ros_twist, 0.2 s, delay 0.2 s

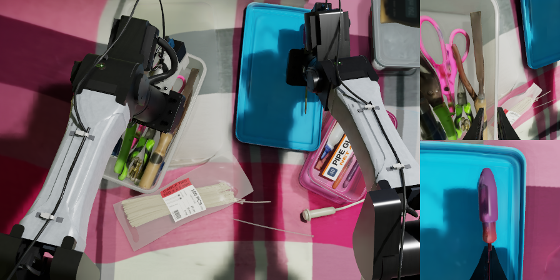R 510 -161 22, 39 -2 -92, -5 -100 0, 3. L 385 102 99, 1 -30 -95, -34 -90 28, 18. Camera 227 27 861, 15 0 -99, 2 -100 0

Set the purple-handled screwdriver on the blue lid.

right_twist: {linear: {x: 0.000, y: 0.000, z: 0.000}, angular: {x: 0.00, y: 0.00, z: 0.00}}
right_gripper: {position: 0.017}
left_twist: {linear: {x: 0.009, y: -0.004, z: -0.069}, angular: {x: 0.00, y: 0.00, z: 0.00}}
left_gripper: {position: 0.017}
